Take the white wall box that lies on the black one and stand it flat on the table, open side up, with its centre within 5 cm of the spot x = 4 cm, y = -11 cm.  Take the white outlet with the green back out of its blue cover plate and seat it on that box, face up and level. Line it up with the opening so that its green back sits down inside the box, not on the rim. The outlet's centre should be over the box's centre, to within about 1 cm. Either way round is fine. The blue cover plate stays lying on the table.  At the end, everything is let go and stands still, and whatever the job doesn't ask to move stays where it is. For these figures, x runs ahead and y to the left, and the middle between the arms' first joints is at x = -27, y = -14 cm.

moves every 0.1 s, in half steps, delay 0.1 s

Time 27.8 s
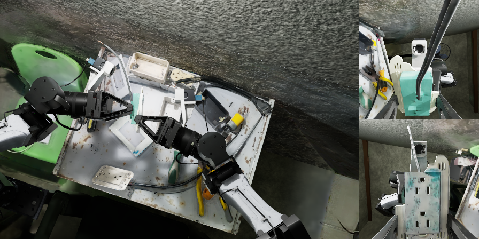C576 R473725305409498542505599516062 L469722311600502492500401483054

R537502495493506469490 L412488517
R531492493496504472490 L435494509498506501500
R528494496494506466490 L448498502496508501500
R529502502492508460490 L455502499495508504500
R532510506489510453490 L466504500495506504500
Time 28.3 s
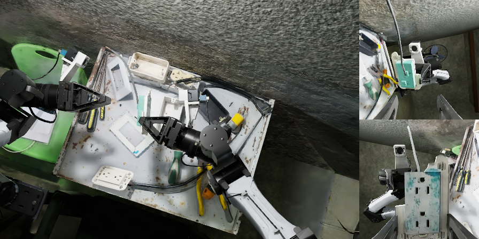C576 R476728305411517543523597510061 L455719315600500493499402481054

R536514504490510448490 L478502499494502502500
R536522504488510445490 L492506496
R537530502486510443490 L495508498
R537538502484510444490 L494506502
R533548499483510442490 L494504502
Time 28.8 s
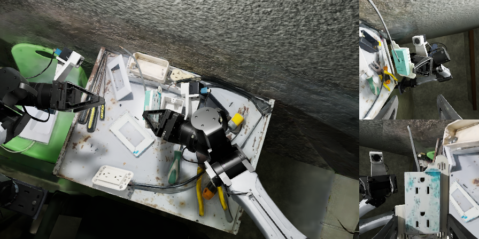C576 R480730308422542547549587503061 L452719314600501492499402482054

R529566498481510441490 L496504501
R531580497476510440490 L497504503
R533582499476510439490
R535574498478512440490
R535566498478512440490
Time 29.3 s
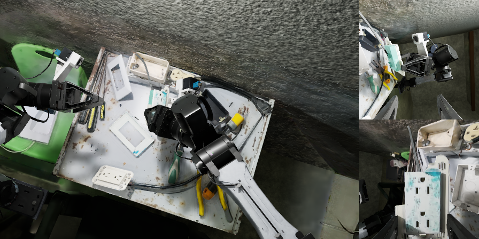C576 R483738311445570546576565494061 L451719314600501492499401484054

R536564493478512440490
R536566493478512440490
R539568490478512440490
R542568487478514438490
R543566484477514436490
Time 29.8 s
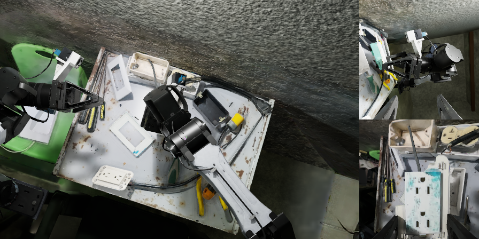C576 R483747314472587542592537485061 L451719315600501492499401484054

R546562481478514438490
R550560473477514442490
R554550468479514452490
R555544463480512463490
R555536463480512469490
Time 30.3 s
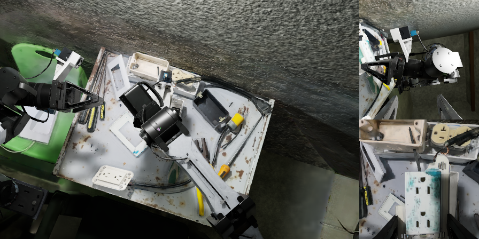C576 R483756316497592538598511481061 L451719315600501492499401484054

R542526474487510477490
R529524485491510482490
R523524487493508486490
R519526489491508488490
R519526489492508490490
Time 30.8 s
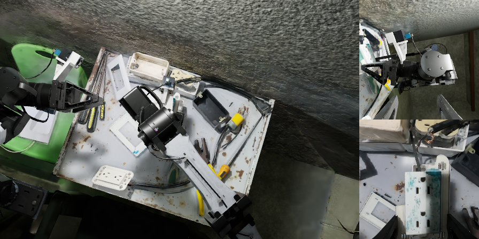C576 R486760313505594534598502479061 L451719315600501492499401484054

R519520489494508489490
R519516489495508491490
R519512489495508491490
R519510489495506491490
R519510489495506491490
R519512489495506491490
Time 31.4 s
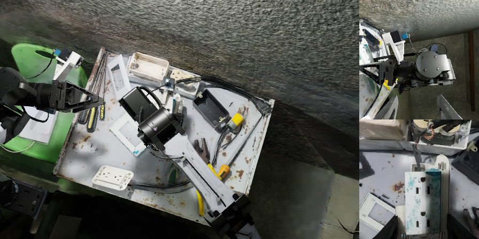C576 R487761313507594533598501478061 L451719315600501492499401484054

R516510490495506493490
R512508493496504495490
R507504495
R504502499
hold
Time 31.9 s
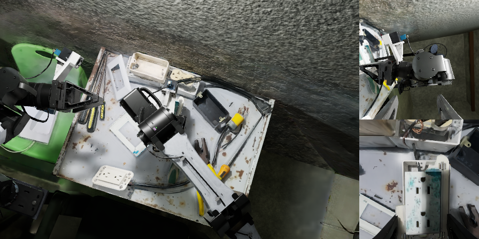C576 R489763312510595531597497476061 L451719315600501492499401484054

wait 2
R498502501
R498506501
R498508501
R498510501
R498512501
R498514501
R498512501
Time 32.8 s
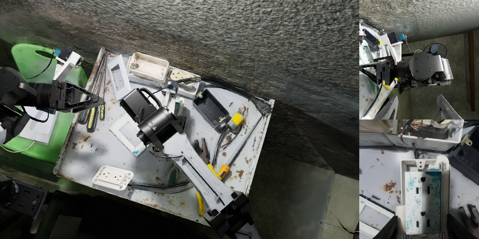C576 R489766311512595529597495476061 L451719315600501492499401484054

R500500500500500500490
R500500500
hold
R506504494
R504498494497500499519
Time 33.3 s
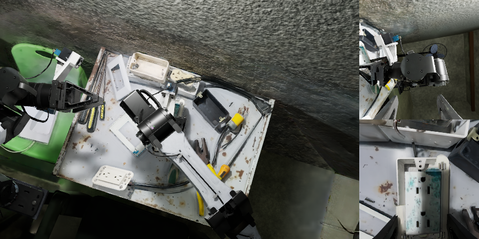C576 R489768311513595529597494476061 L451719315600501492499401484054

R504498494497500499519
R504492494497500499517
R502484495
R500462494504500499500
R500450487506500498500
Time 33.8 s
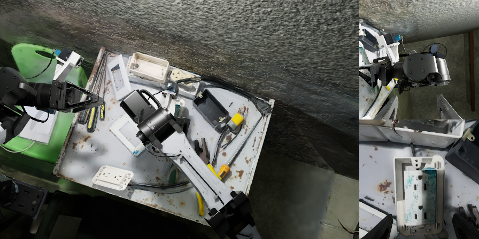C576 R490765311513595529597494476079 L451719315600501492499401484054

R502438471509500495500
R501422461514498493500
R500412464518498496500
R502402471522500501500
R498412494524502508500
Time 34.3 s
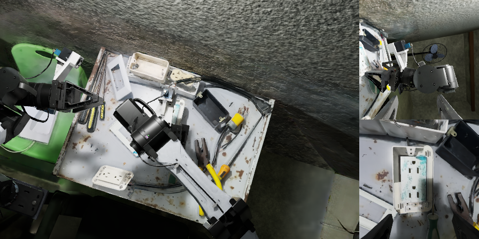C576 R491759304520593530597487478079 L451719315600501492499401484054

R490434514521502511500
R493466515513502508500
R495482510508502505500
R495482510508502505500
R495482508506500504500
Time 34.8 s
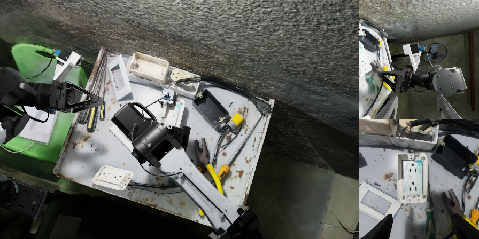C576 R490751304518591537597491476079 L451719315600501492499401484054

R496482506506500504500
R498484505506500504500
R499488503
R500488500
R500486500
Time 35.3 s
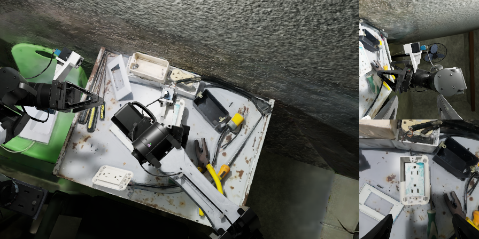C576 R490751305517591539597492476079 L451719315600501492499401484054

R500490500
R502494499
hold
R501506497
R500506500
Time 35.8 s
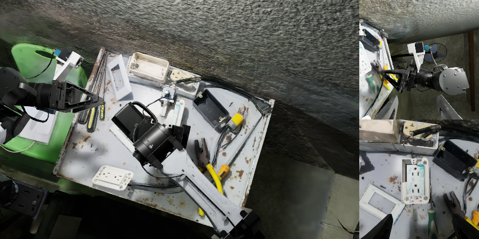C576 R490749305516590540597494476079 L451719315600501492499401484054

R500506500
R500506500
R500506500
R500504500
hold
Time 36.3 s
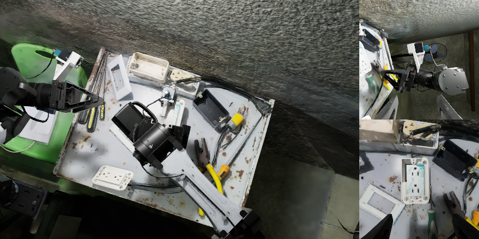C576 R490749305516590540597494476079 L451719315600501492500401484054

hold
R500504500
hold
hold
hold
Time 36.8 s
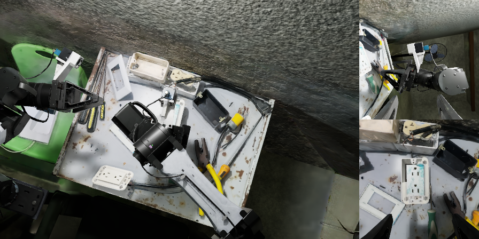C576 R490749305516590540597494476079 L451719315600501492500401484054

hold
hold
hold
hold
hold
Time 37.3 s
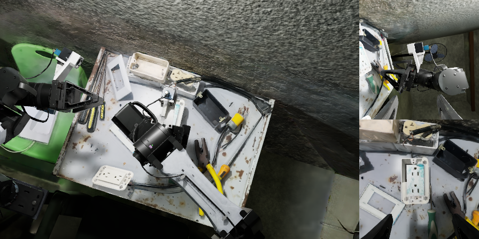C576 R490749305516590540597494476079 L451719315600501492500401484054

done
